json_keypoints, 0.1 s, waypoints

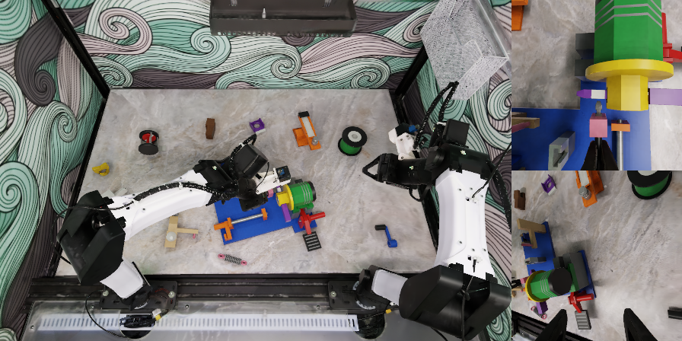R 270 -307 221, 42 41 -81, 0 -89 -45, 50. L 252 -26 127, 24 -46 -85, -95 -28 -12, 5. Camera -90 0 890, 48 -1 -88, 0 -100 1
{"right": {"points": [219.8, -355.8, 318.2, 270.1, -275.6, 236.7, 270.0, -337.7, 205.2]}, "left": {"points": [223.4, 29.6, 229.7, 240.4, -29.5, 125.9, 264.3, -22.6, 128.9]}}

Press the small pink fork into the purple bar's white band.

{"right": {"points": [219.8, -355.8, 318.6, 270.5, -275.4, 237.6, 270.3, -337.0, 206.0]}, "left": {"points": [223.7, 31.0, 231.6, 242.1, -28.0, 128.3, 261.2, -22.5, 130.5]}}
